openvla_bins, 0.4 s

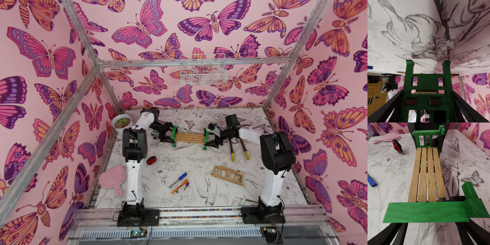R 149 102 956, -82 27 51, 15 -76 64, 80. L -65 89 986, 74 50 45, 14 -77 63, 80. Camera 887, -2 -64 -77

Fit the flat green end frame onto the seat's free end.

128 129 129 128 128 128 108 128 129 130 127 128 128 108
